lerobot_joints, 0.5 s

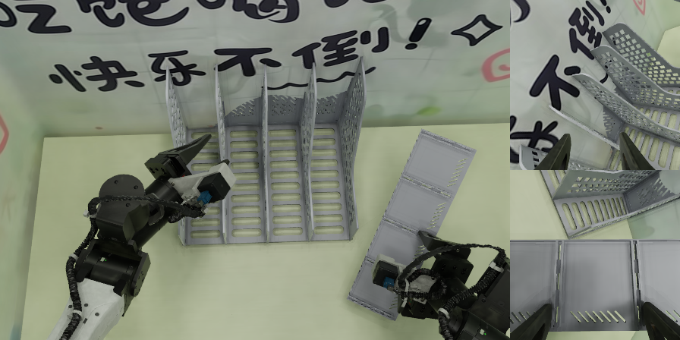R joints -38 54 38 -42 -36 -101, 242 -293 138, 69 20 -69, 71 -36 61, 87. L joints -19 81 50 20 24 45, 397 24 258, 72 -68 -17, -60 -48 -63, 46. Camera 56 -22 1050, 36 -2 -93, -5 -100 0
{"right_j1.pos": -37.8, "right_j2.pos": 54.4, "right_j3.pos": 38.0, "right_j4.pos": -41.9, "right_j5.pos": -35.8, "right_j6.pos": -100.8, "right_grip.pos": 92, "left_j1.pos": -18.5, "left_j2.pos": 80.7, "left_j3.pos": 49.8, "left_j4.pos": 20.1, "left_j5.pos": 24.4, "left_j6.pos": 44.7, "left_grip.pos": 48}

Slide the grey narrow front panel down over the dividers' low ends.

{"right_j1.pos": -25.1, "right_j2.pos": 48.5, "right_j3.pos": 41.6, "right_j4.pos": -52.4, "right_j5.pos": -36.3, "right_j6.pos": -104.5, "right_grip.pos": 75, "left_j1.pos": -15.3, "left_j2.pos": 82.4, "left_j3.pos": 43.3, "left_j4.pos": 32.7, "left_j5.pos": 37.8, "left_j6.pos": 58.1, "left_grip.pos": 47}
